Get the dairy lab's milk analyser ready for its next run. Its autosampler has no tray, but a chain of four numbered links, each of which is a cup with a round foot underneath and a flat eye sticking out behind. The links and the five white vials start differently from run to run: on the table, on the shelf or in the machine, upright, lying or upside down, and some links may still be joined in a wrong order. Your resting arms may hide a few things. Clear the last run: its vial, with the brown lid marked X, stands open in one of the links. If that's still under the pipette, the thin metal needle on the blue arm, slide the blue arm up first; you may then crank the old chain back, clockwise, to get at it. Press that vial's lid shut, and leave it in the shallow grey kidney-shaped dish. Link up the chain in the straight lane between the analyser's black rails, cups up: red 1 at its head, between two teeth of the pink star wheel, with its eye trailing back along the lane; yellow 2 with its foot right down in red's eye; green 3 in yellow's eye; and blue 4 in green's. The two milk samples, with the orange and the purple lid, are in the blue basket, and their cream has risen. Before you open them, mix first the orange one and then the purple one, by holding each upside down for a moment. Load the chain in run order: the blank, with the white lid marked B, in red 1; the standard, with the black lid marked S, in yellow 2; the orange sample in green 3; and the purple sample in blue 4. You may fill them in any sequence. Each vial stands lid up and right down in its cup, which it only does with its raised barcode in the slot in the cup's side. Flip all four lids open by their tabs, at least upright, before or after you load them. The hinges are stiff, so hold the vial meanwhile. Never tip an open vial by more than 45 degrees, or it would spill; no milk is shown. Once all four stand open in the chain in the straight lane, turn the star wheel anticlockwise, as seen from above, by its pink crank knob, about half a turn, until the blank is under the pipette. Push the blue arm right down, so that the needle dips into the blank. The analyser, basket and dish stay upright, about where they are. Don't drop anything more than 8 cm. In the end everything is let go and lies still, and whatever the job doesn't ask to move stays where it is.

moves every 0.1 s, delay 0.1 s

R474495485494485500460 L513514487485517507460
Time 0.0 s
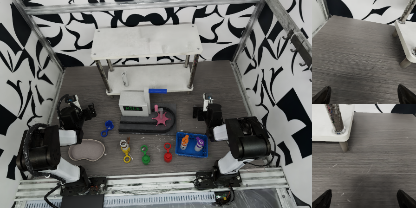C559 R559721379498550587600497504096 L399715379491542590598489515096

R448491470487469500460 L526527474470535515460
R430475461490460500460 L534518465467546516474
R424466459493456501460 L537504460471550514494
R426468456495457501460 L542497448477551508500
R428469454496457501472 L546495439480552504500
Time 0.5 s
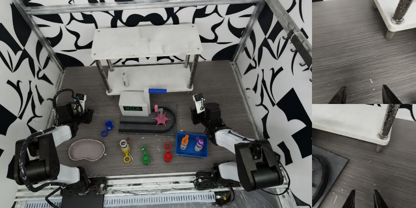C559 R541711370468553579592498539021 L406717373515565575597504478052

R428471450498456502488 L550489433486552498500
R429469449500456503500 L552482433491552493500
R429469449502456504500 L554476434498550488500
R428467449503456505500 L555473435503549483500
R426470451505456507500 L555472439510546479500
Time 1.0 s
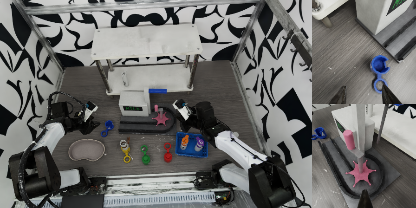C559 R514700352431551551559500581000 L422713353551573546568498427052

R426474453505456507500 L553471444515544475500
R426486454504458507500 L551475450520538471500
R426490456504460508500 L549482451522534467500
R432500460503465507500 L545499444512526466500
R439508463501470506500 L541509441504519467500
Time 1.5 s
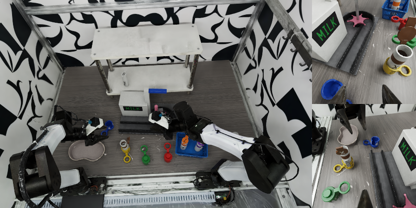C559 R487698333412547507510503599000 L438709335584549523525502403052

R460502477501480505500 L529503457501511476500
R478492488502489506500 L517493478502505483500
R490483497504495506500 L507485497505501490500
R492482499504496506500 L505487499502500492500
R493485499503496505500 L504489498499499493500
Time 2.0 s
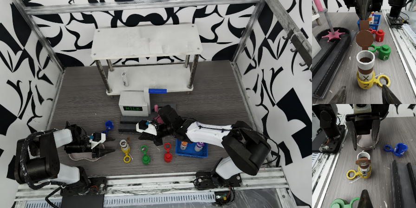C559 R476703325412547490491505599000 L446713323594532512512501401052

R493485499503497505500 L504489498498499494500
R495487499502497504500 L503491497497499495500
R497492498501498502500 L502494497497500496500
R499496498 L501496498498500498500
R500498498
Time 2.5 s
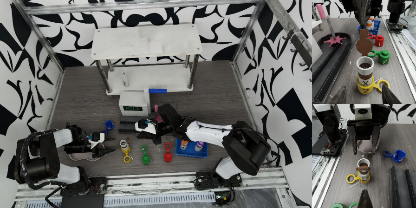C559 R474700325411543488488502599000 L447711322596526512513501401052

hold
hold
hold
R501502500
R501503500
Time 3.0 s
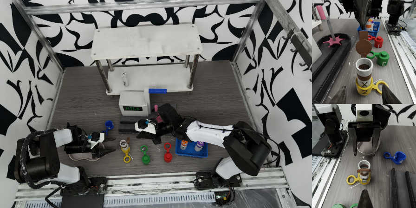C559 R474699325410543488487502599000 L447710322596526512513500401052

R501502500
R500502500
hold
hold
hold
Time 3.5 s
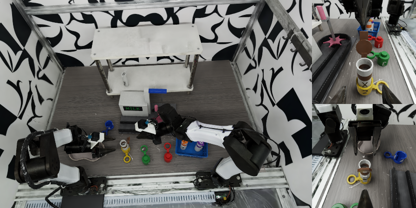C559 R474699325411543488487502599000 L447710322596526512513500401052

L510505510500495501500
L521509519500490502500
L529509514502492500500
L530507516501493498500
L526508513499495498500
L522505509499496499500
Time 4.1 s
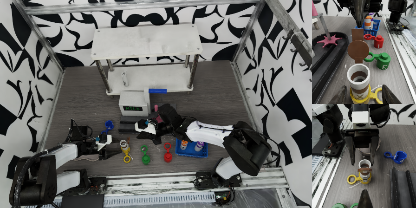C559 R474699325411543488487502599000 L455715321595527512513499401052

L513499512502495499500
L505496514503494499500
L501497513504495500500
L500499508503496500500
L500502504502497501500
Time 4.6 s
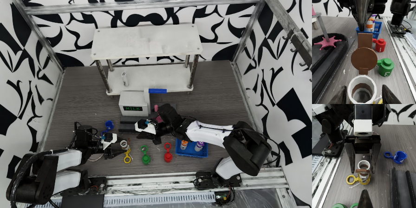C559 R474699325411543488487502599000 L460715323596526513514497401052

L499502503502498501500
L499502503
L500501503
L500500502
hold
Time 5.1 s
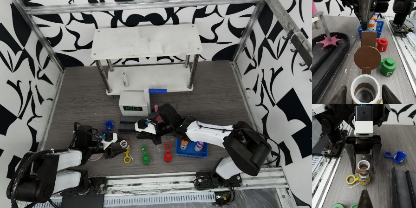C559 R474699325411543488487502599000 L460715323595526515516498401052

hold
hold
hold
L500500499501500500466
L500500499501500500466
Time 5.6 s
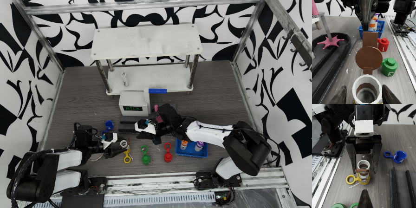C559 R474699325411543488488502599000 L459715324595527515516499401044

L500500499501500500481
L500499500500500500489
L500499500500500500489
L500500500500500500489
R489506497500502501500
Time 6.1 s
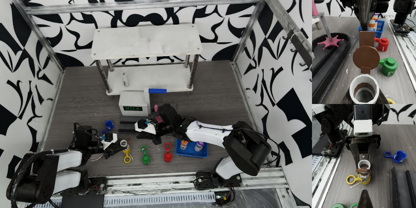C559 R474699325411543488488502599000 L459715324595527516517499401029

R477511494500504501500
R470500494502503504500
R470484499504502508500
R478478506504503508500
R483480507503503506500
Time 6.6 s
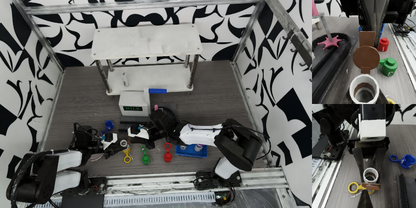C559 R466702321411543487487502599000 L459715324595526516517499401029

R483484506502503505500
R480485505503502504500
R477488504502502503500
R477492503502502502500
R479501502500502501500
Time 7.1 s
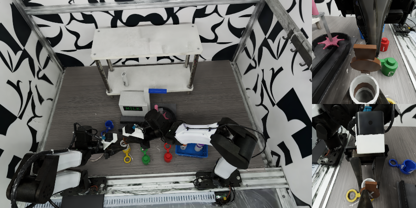C559 R461701321411544488488502599000 L459715324595527516517499401029

R482510500499502499500
R485517500499502497500
R489520500499503497500
R493521500498503496500
R499524500497503495500
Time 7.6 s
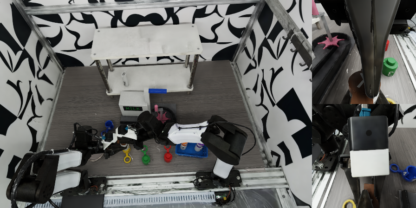C559 R454703321411544489489502599000 L459715324595527516517499401029

R502525499497502494500
R504526499497502493500
R505527499496503493500
R506529499496503492500
R507529499496503492500
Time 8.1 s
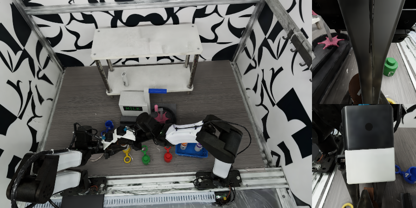C559 R452705321410543489489502599000 L459715324595527516517499401029

R509527499496503492500
R511526500496503492500
R512526500496503492500
R512526500496503492500
R512526500496503492500
R512526500496503492500
R512526500496503492500
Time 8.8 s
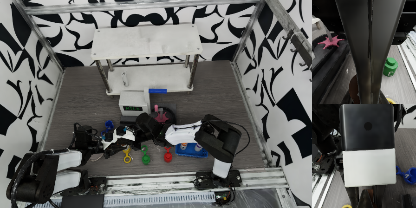C559 R452705321410542489489502599000 L459715324595527516517499401029

R512526500496503492500
R511525499496503491500
R510524499496502491500
R510523499496502491500
R510523499496502491500
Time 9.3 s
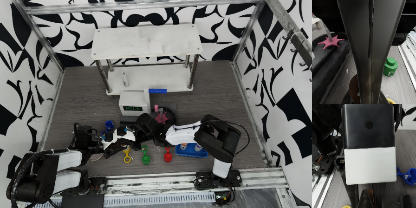C559 R452705321409541490489501599000 L459715324595527516517499401029

R510509496496500493500 L500498502502500500490
R510494494497498494500 L500497504504500500490
R524481494497497495500 L500497504504500500490
R537468496498497497500 L500497504504500500490
R548463502500499501500 L500495504503499500490
R549455506503500506500 L501493505503499500490
R531461502504498508500 L501487505503499500490
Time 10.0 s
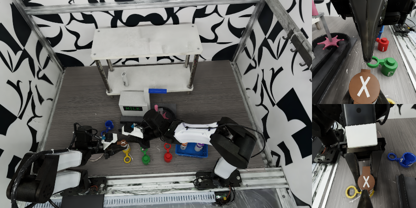C559 R462703322413549491493506600000 L459715324595526516516499401029

R513469497504496508500 L500483505
R500477493504494507500 L500479505
R497479492504494507500 L500478506
R496477494504494508500 L500479505
R495476495505495508500 L500480504
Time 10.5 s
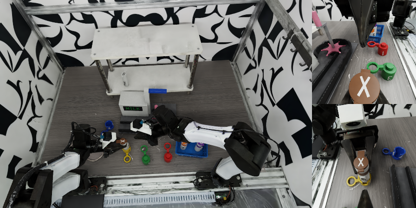C559 R471699324413549493496506600000 L460709324595525516516503401029

R495476496505496508500 L499479504
R496479498504497507500 L499477504
R496485500503498505500 L499483504
R497492501502499503500 L499489504
R497496502 L499495504
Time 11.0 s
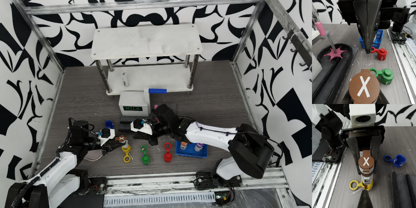C559 R471694323411544491491503600000 L460703324595525516516502401029

R498497502 L499495505
R498498502 L500494506503499501490
R499499502 L500493507504499501490
R499499501 L500494506504499501490
L499496505503499501490
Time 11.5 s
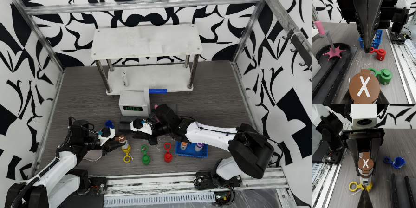C559 R470693323410542491491502600000 L460702324595526515516500401029

L499499503
L499500502
L499501502
hold
hold
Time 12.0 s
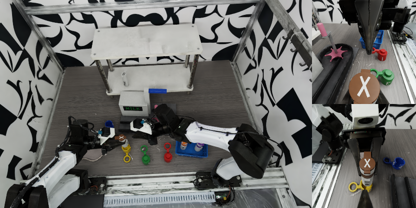C559 R470693323410542491491502600000 L460701325595526516516502401029

hold
hold
L485511503496492517490
L470522507492484534490
L459520504493483543490
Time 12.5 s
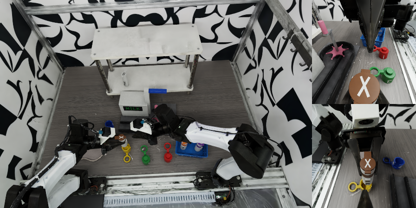C559 R470693323410542491491502600000 L458701326593532520519504402029

L452523496493485546490
L447528486490489546490
L445529481490493546490
L443529480490497547490
L442527480490500547490
